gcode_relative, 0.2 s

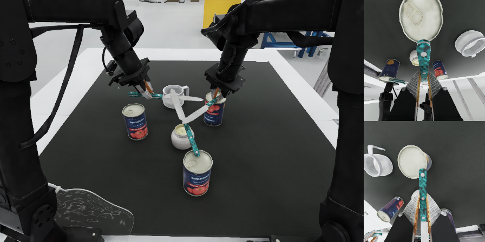R 386 -91 156, 20 13 -97, -60 -77 -23, 12. L 368 118 179, 4 -39 -92, 99 -9 9, 12. Camera -123 -1 491, 76 3 -65, 4 -100 0

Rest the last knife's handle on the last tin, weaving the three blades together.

T1 G91 G1 X0.9 Y0.2 Z-0.4 A-0.2 B0.1 C0.0 S0.0
T2 G91 G1 X0.0 Y0.0 Z0.0 A0.0 B0.0 C0.0 S0.0
